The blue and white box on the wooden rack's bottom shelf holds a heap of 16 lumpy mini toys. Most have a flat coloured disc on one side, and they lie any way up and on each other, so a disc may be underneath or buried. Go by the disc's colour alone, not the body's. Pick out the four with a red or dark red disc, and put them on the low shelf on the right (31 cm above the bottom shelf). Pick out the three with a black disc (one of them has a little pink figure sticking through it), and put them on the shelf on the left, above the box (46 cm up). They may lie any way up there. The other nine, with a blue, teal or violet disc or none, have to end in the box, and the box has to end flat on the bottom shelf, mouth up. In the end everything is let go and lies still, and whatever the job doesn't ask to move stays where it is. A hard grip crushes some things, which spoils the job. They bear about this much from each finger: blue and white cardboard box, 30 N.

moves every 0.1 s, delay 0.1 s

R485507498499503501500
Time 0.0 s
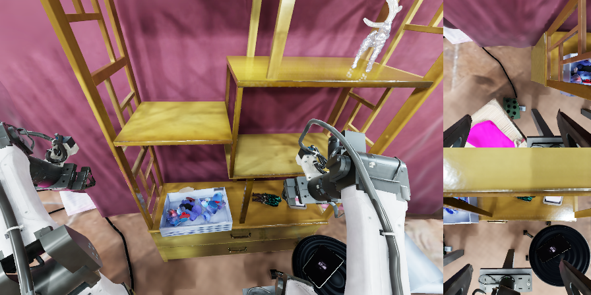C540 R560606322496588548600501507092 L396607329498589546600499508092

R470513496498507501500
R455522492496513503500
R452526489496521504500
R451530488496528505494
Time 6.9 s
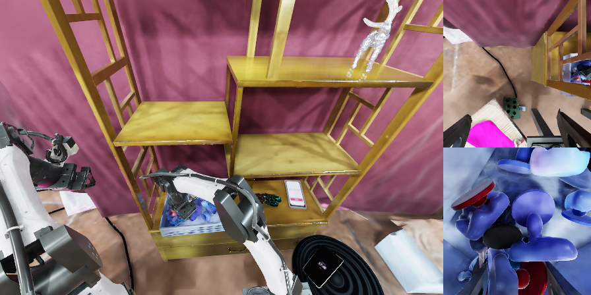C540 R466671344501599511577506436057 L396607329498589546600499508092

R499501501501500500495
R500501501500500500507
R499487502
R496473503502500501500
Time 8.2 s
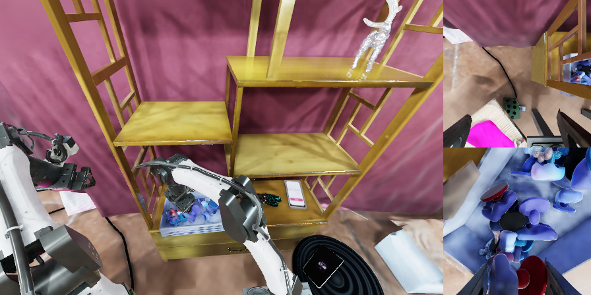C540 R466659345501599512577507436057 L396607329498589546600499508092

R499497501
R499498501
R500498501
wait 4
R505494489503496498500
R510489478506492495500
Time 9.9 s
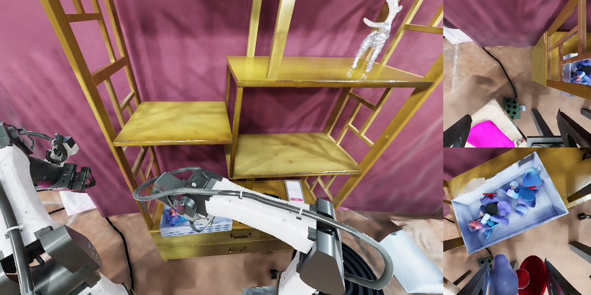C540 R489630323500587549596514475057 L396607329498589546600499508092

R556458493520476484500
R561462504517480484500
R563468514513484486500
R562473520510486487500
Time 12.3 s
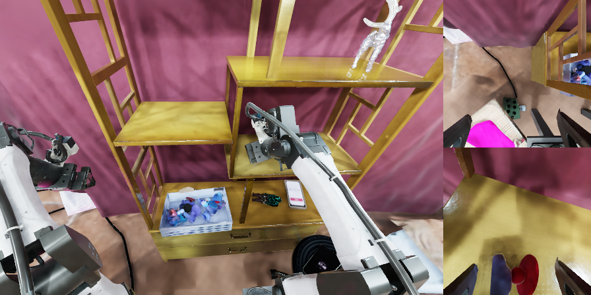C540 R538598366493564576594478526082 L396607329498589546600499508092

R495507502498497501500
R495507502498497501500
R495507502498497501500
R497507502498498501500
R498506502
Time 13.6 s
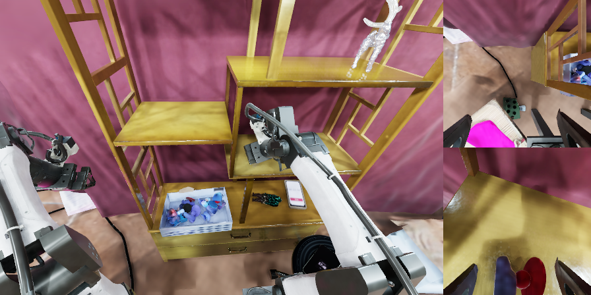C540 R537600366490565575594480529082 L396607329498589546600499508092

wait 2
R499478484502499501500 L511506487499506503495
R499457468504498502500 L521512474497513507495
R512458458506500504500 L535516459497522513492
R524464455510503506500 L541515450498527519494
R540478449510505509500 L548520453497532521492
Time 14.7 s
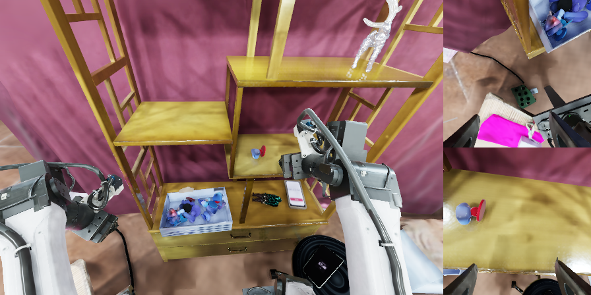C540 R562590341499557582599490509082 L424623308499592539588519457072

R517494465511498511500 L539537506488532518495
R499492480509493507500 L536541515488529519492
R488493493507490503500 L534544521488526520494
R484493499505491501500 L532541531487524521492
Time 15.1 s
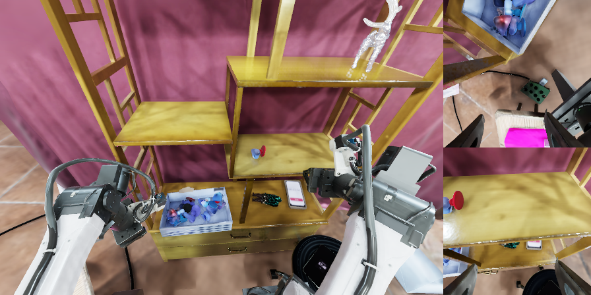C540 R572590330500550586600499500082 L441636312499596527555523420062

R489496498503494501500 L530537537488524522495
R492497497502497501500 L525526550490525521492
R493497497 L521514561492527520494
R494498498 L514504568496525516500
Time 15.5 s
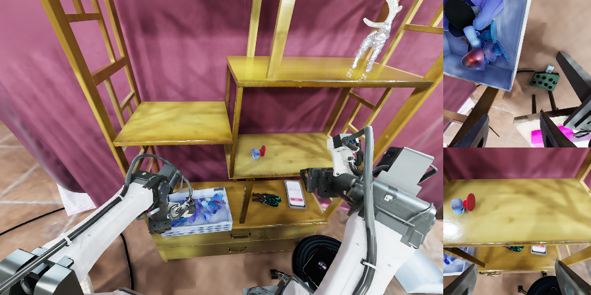C540 R570589330495548588600500506082 L453651324485598511524514404052

R497499499 L509502565498524513500
L500507542499516508500
L494512522500510505500
L493507509501505503500
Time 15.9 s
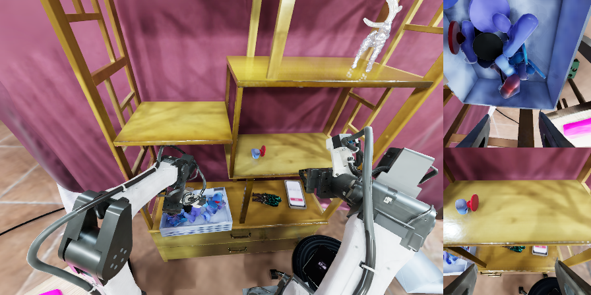C540 R569588330494547588600500507082 L457656341477597509502510401051

L494503504500503503500
L493502501499501503500
L494502501
L494502501
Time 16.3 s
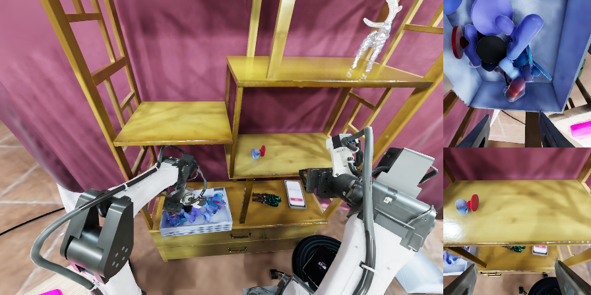C540 R569588330494547588600500507082 L457656342477597511498511401051

L494502501
L495502501
L497501501
hold
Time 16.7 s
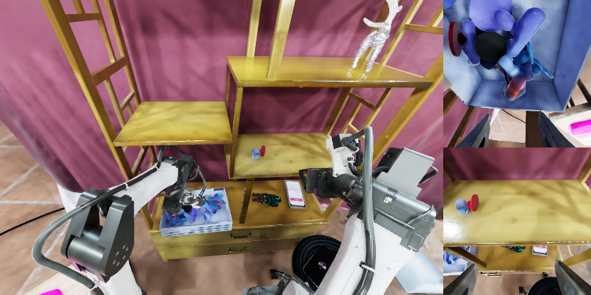C540 R569588330494547588600500507082 L456657343475596510498510401051

hold
hold
hold
L497513500500500499500
L494525500500500498500
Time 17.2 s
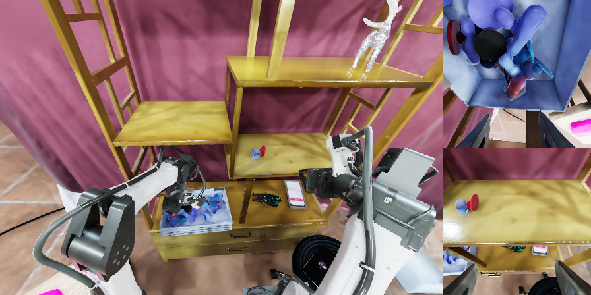C540 R569588330494547588600500507082 L456657343475596511498511401051

L492532498
L493531498497500498500
L496525499497501498500
L497520499
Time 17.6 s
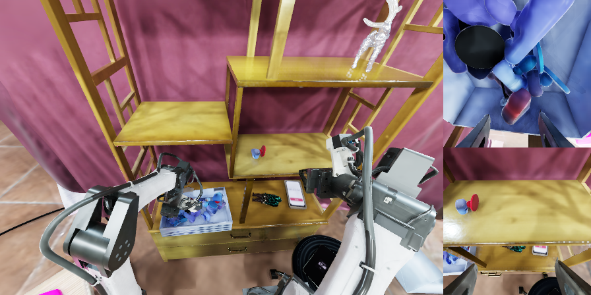C540 R569588330494547588600500507082 L452667344475596511499511401051

L500515499
L501512498
L501507498499501499500
L500503499
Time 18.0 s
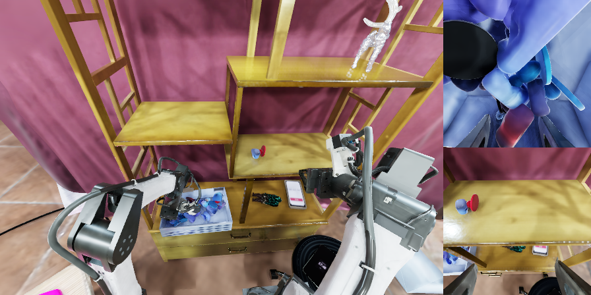C540 R569588330494547588600500507082 L451672344475596510499510401051

L501501499500500499495
L502502499500500499495
L502502499500500499494
L503501499500500499494
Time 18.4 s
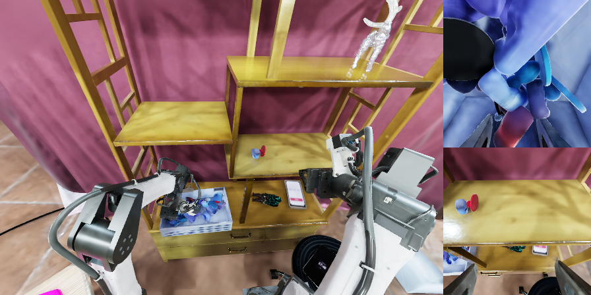C540 R569588330494547588600500506082 L450672344475596510499510401045

L503501499500500499494
L503501499500500499494
L503500500500500499494
L502500500500500499494
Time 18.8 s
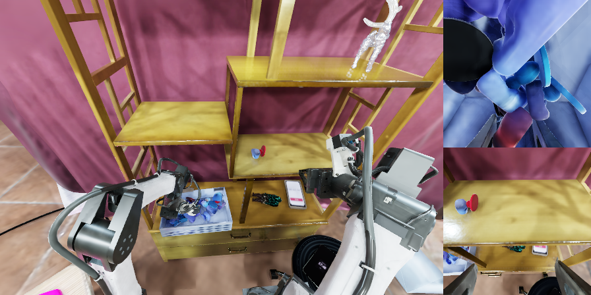C540 R569588330494547588600500506082 L450672344475596510499510401036

L502500500500500499494
L502500500500500499494
L502500500500500499494
L501500500500500499495
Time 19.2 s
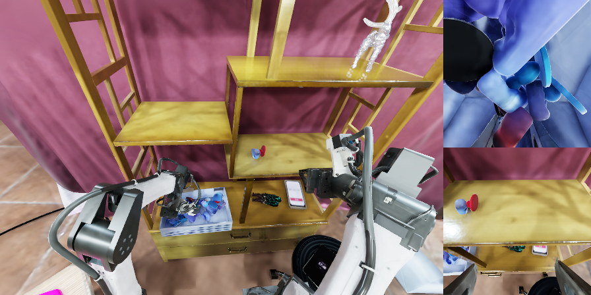C540 R569588330494547588600500506082 L450672344475596510499510401032

L507480504503500498507
L513460508507501498500
L514449509508501497500
L514443511510500497500
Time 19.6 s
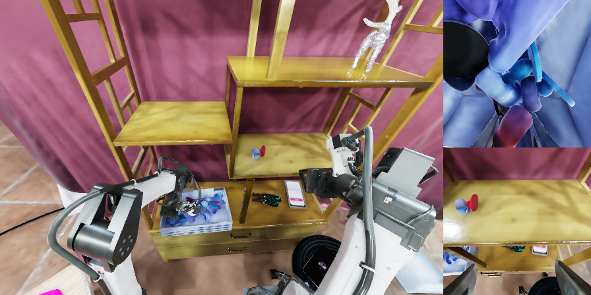C540 R569588330494547588600500506082 L452669343475596509498508400031

L509457510509499498500
L506473509507499499500
L503483506505499499500
L502484506505499499500
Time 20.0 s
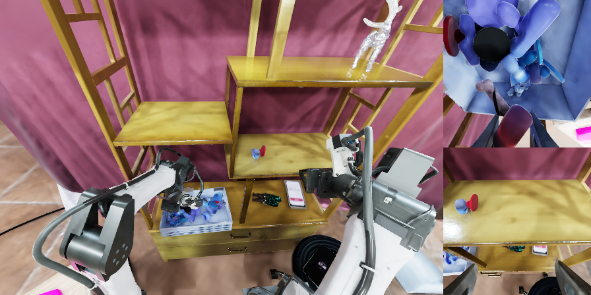C540 R569588330494547588600500506082 L454661344477596512498512401031

L502484506505500499500
L502484506505500499500
L502486505505500500500
L501490504503500500500
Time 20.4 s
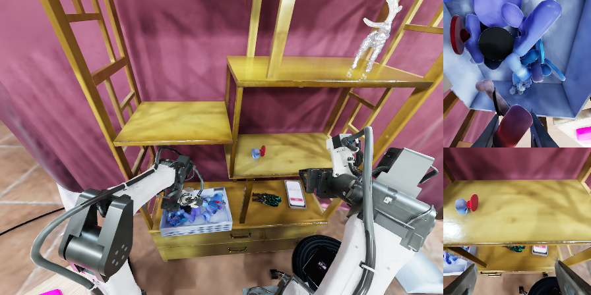C540 R569588330494547588600500506082 L454659345477596514498514401031

L500495501
hold
hold
hold
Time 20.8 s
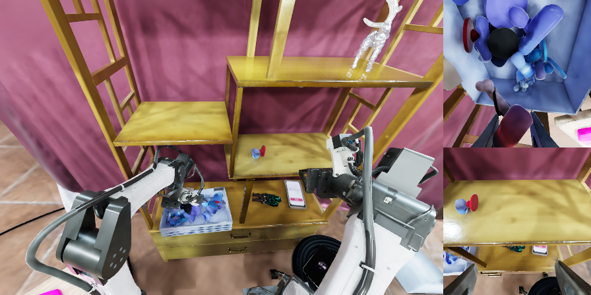C540 R569588330494547588600500506082 L455657346478596516498516401031

L503494488501499499500
L507488475502498497500
L516474465510495492500
L521467459514493489500
L527452462519490483500
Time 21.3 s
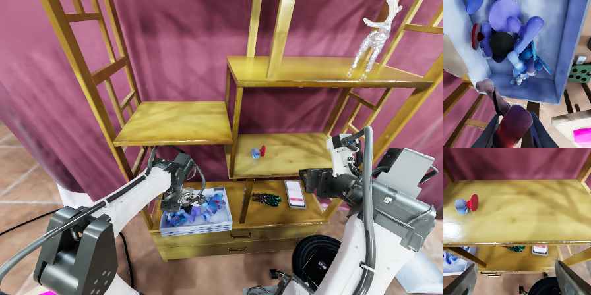C540 R569588330494547588600500506082 L458648339482595525500526403031

L530441467521488478500
L526438472518486477500
L523435477516486478500
L523431483515486477500
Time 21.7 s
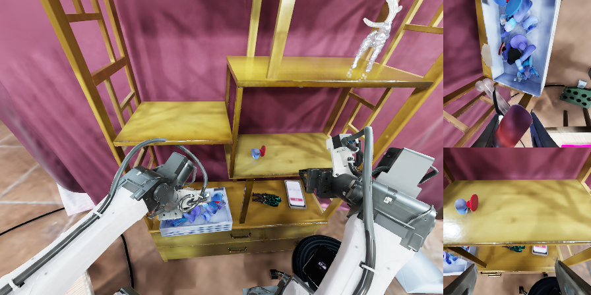C540 R569588330494547588600500506082 L467626327498589546515546413031

L522431483514487477500
L522433488513488478500
L523436492512488479500
L523435498512487477500
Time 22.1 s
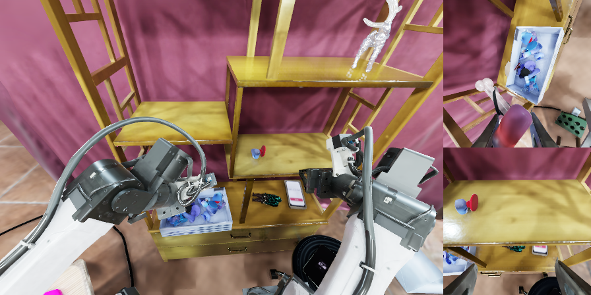C540 R569588330494547588600500506082 L476601320516578561534554423031

L522433503512485475500
L521433519512482473500
L520432533512479472500
L521445553510477474500
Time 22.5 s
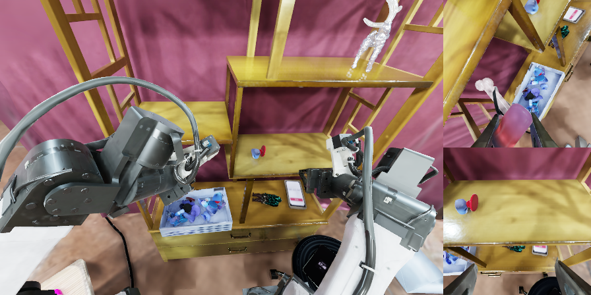C540 R569588330494547588600500506082 L483575320530559575558551436031

L523456565509477476500
L520476575505479480500
L517488578503481482500
L511505570501485486500
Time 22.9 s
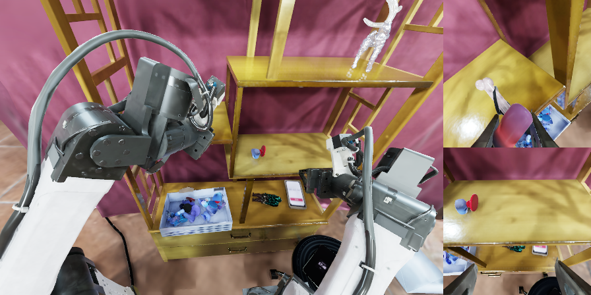C540 R569588330494547588600500506082 L491558339527541587582537457031

L509517559499489489500
L503522538498494493500
L501528526497496497500
L501529518497498500500
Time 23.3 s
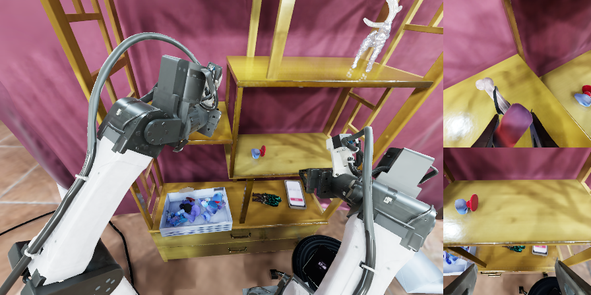C540 R569588330494547588600500506082 L493558355521535591591526469031

L499522512
L497514507
L497511506
L498505503499500500526
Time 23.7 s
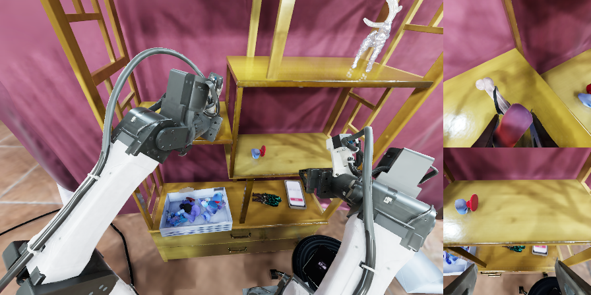C540 R569588330494547588600500506082 L493563357521535591592525469031

L499500501500500500526
L499500502500500500514
L499500502
L499500502
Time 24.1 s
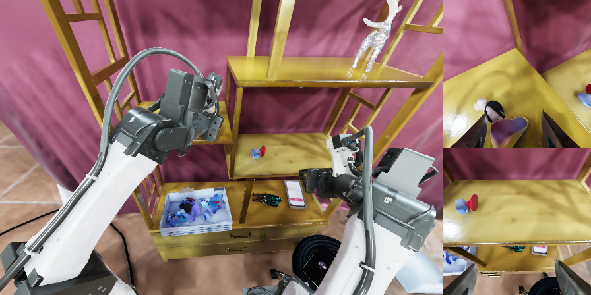C540 R569588330494547588600500506082 L493563357521535591592525469057

L499501502
L499501503
L499501502
L499501502
L499501502
L499501502
L499501502
L500502502
L501501502
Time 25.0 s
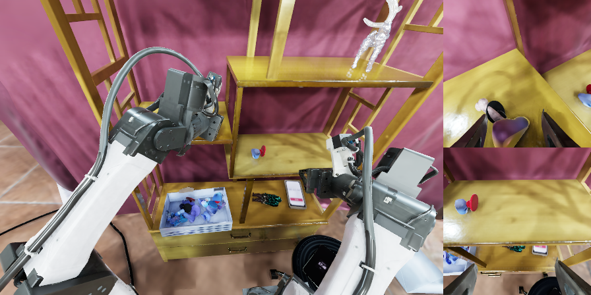C540 R569588330494547588600500506082 L493562357521535591592525469057

L501501501
L501501501
R484507499497499499500 L498491486
R469514498494498498500 L494482471501499500500
R454524494490498498500 L484483466500499498500
R452532491488501498500 L475490465499498497500
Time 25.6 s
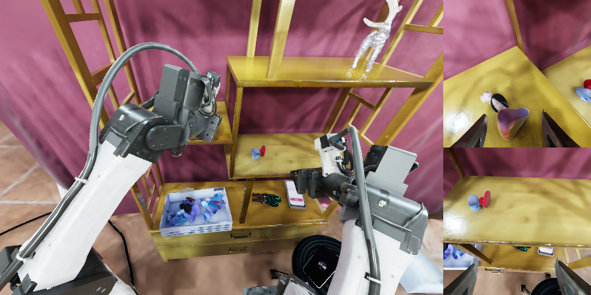C540 R559590330488550586599499515082 L491561353521537590591526468057

R454537491487504498500 L455488466502496492500
R459541493487509497500 L443488466505495488500
R462541495489513496500 L436493465506494486500
R463538496492516495500 L440498464506496486500
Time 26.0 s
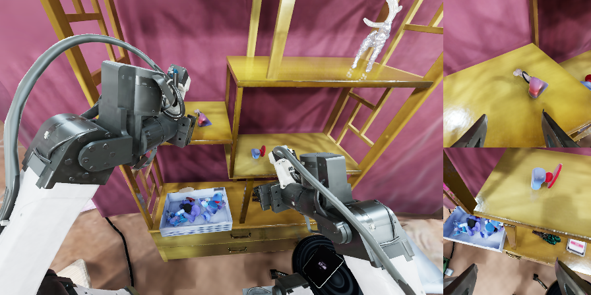C540 R534601324474562574594500534082 L474555341518531593595519475057

R462538499494518494500 L449505465505497487500
R457538501497518494500 L457508467505498488500
R454536505498518494500 L469511473504499490500
R452535508499517495500 L479511478503500491500
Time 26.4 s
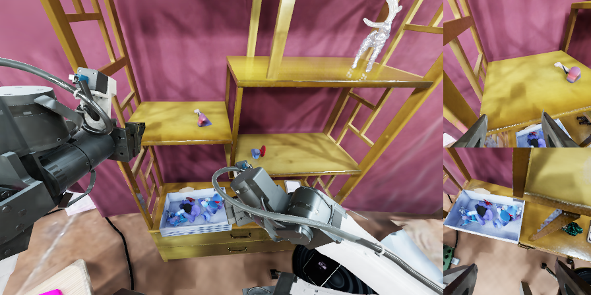C540 R515613321481571567595496531082 L449552326508517598599508491057

R451535517496516496500 L496510489501504493500
R449532525495515498500 L507512502498507495500
R450529534493514500500 L510512508497507497500
R451528539492513501500 L505510508497504498500
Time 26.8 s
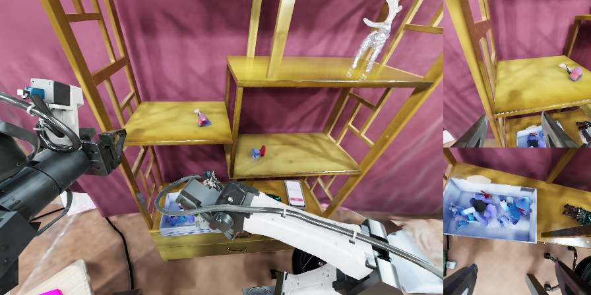C540 R497629326497579562597488520082 L445552320507512599600503492057

R452530543489512502496 L502509508498502498500
R451530545488511503500 L501509508498501498500
R451531544488509504500 L500508506
R453534542488507504500 L500504503
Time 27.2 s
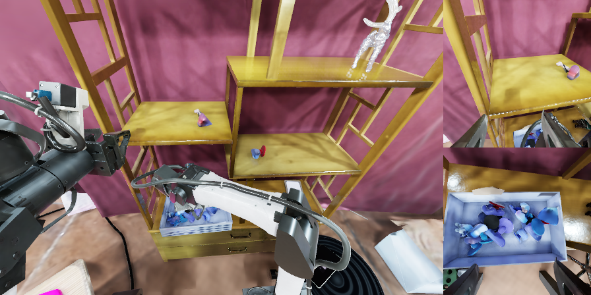C540 R480639341505585552599489509079 L446553321510513599599501490057

R460533535490506504500 L500501502
R466532530491505504500 L500501501
R482530519494503502500
R495530512496502501500
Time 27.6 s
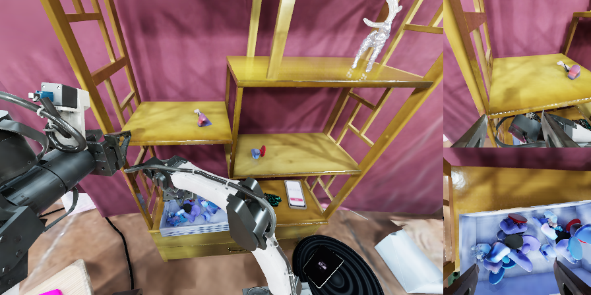C540 R467651352506591542600491504079 L446554322510514599600500490057

R501520506
R505515502498501498500
R505512500498500497500
R504511500498500498500
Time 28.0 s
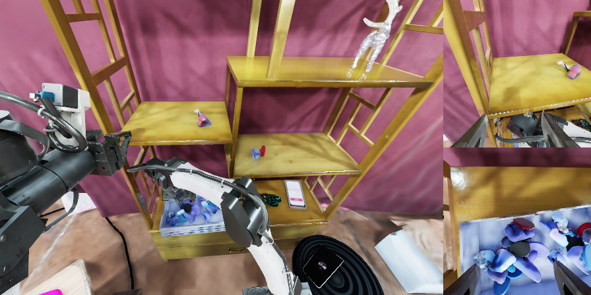C540 R465654354504591541600494503079 L446554322510514599600500490057

R505512501498500498500
R505511501498500497500
R504509501498500498500
R502507500
R501503499
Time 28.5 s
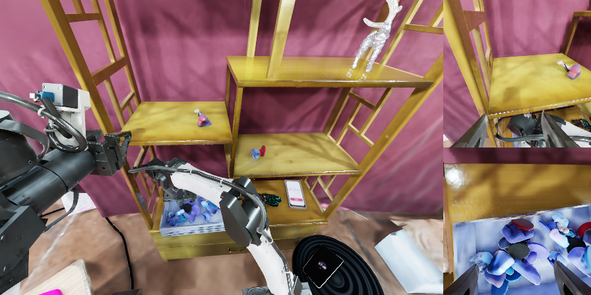C540 R466656355506592539600493502079 L446554322510514599600500490057

hold
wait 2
R503514508499497503500
R505528516499495506500
R508536518498494505500
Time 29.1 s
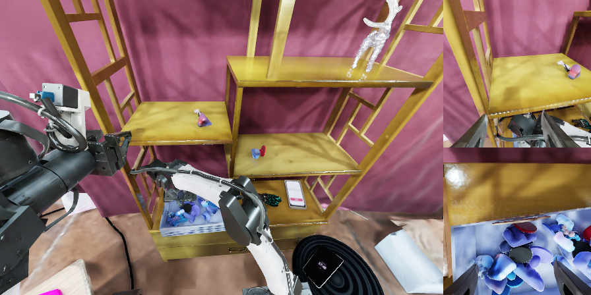C540 R466661356503592539600495503079 L446554322510514599600500490057

R505532516498495504500
R499524511498495502500
R497523506498496500500
R498519504498497500500
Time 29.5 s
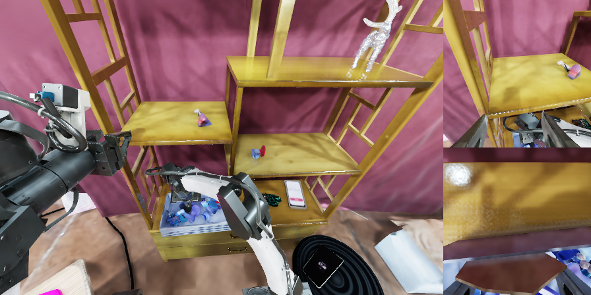C540 R468672363498592538600500506079 L446554322510514599600500490057

R499513503
R499506502
R499502501
R499501500500499500495
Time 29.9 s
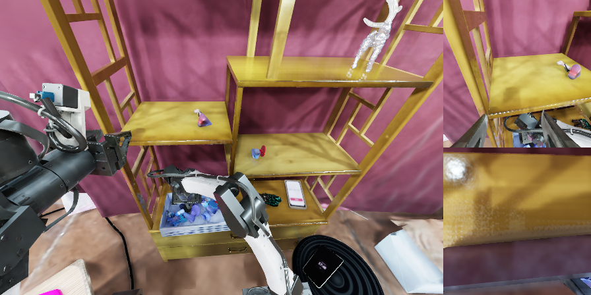C540 R468676364498593537600499507079 L446554322510514599600500490057

R499501500500499500495
R499501501500500500494
R499500500500500500494
R499500500500500500494
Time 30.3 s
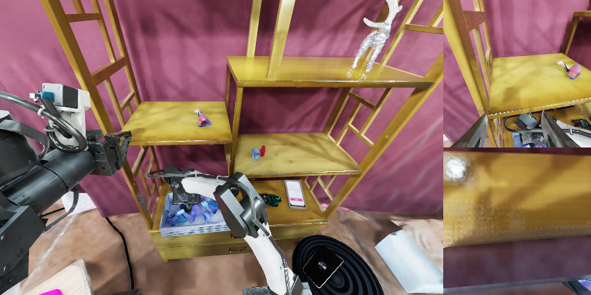C540 R468677364498593537600499508071 L446554322510514599600500490057

R499498501501500500494
R499498501501500501494
R499499501501500500494
R500499500500500500494
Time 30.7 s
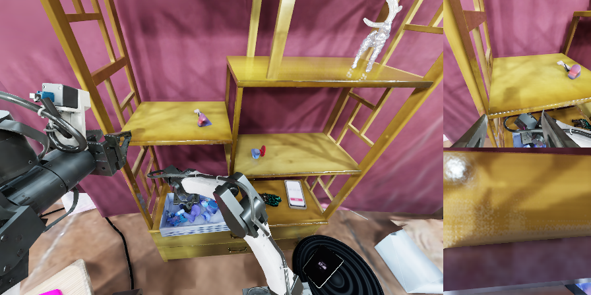C540 R468677364497593537600500508063 L446554322510514599600500490057

R500499500500500500494
R500499500500500500495
R502484497501500501495
R505470494501501502507
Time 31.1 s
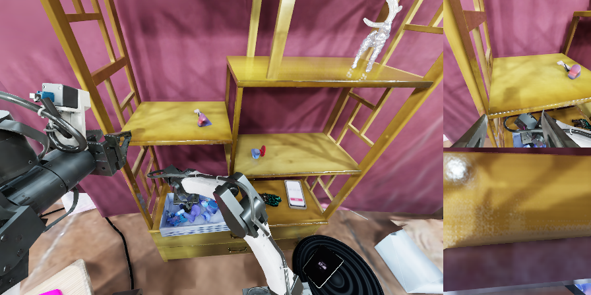C540 R467677364497593537600500508062 L446554322510514599600500490057

R507463493
R505457494503501503500
R504454495504501505500
R504454494504501504500
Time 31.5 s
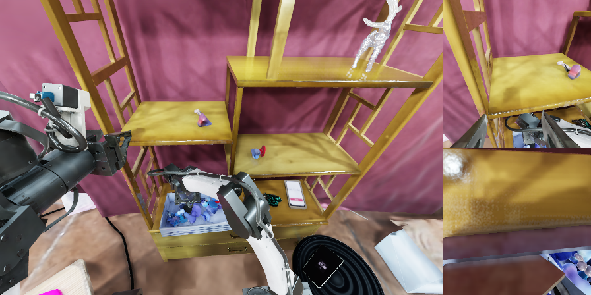C540 R470672361500594535600497508062 L446554322510514599600500490057

R502463495504501504500
R499472498504501504500
R499479500503501504500
R499481500503501503500
